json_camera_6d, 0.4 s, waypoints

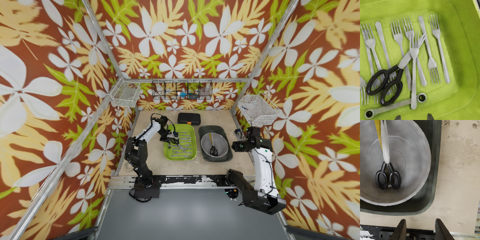R 399 195 728, -3 32 95, 100 -7 6, 35. L -88 176 855, 36 66 66, -23 75 -63, 32. Camera 893, 0 -63 -78
{"right": {"position": [0.399, 0.195, 0.728], "rotation": [-0.086, -0.946, 0.312, 0.996, -0.070, 0.060], "gripper": 0.035}, "left": {"position": [-0.088, 0.176, 0.855], "rotation": [0.904, -0.077, -0.420, -0.227, 0.746, -0.625], "gripper": 0.032}}

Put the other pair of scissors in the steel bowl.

{"right": {"position": [0.400, 0.194, 0.727], "rotation": [-0.087, -0.944, 0.317, 0.996, -0.077, 0.046], "gripper": 0.034}, "left": {"position": [-0.055, 0.218, 0.910], "rotation": [0.906, -0.088, -0.415, -0.213, 0.751, -0.624], "gripper": 0.030}}
